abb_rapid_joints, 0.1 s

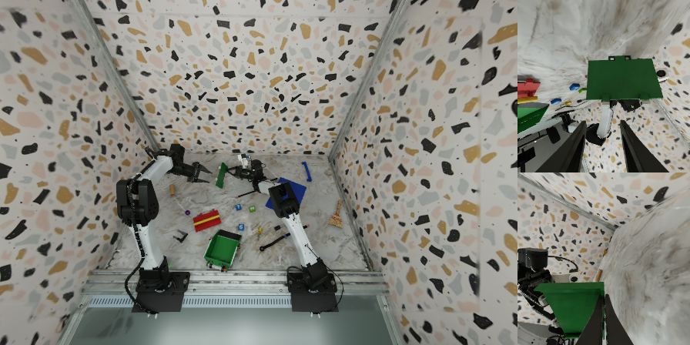R joints 25 158 114 41 -51 62, 546 95 78, 24 97 -4, 42 -14 -90, 3. L joints -1 119 99 -58 51 -71, 436 174 150, 14 -78 -61, 87 -20 46, 45. Camera -133 -52 872, 64 -3 -76, 0 -100 4
T_ROB_R: MoveAbsJ [25.3,158.0,114.2,40.7,-50.9,62.0], vmax, fine, tool0;
T_ROB_R: g_MoveTo 3.2;
T_ROB_L: MoveAbsJ [-0.7,118.5,99.3,-58.3,50.9,-70.9], vmax, fine, tool0;
T_ROB_L: g_MoveTo 45.3;

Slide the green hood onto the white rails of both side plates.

T_ROB_R: g_MoveTo 0.0;
T_ROB_L: MoveAbsJ [-1.7,120.8,100.1,-56.4,51.0,-72.9], vmax, fine, tool0;
T_ROB_L: g_MoveTo 46.0;
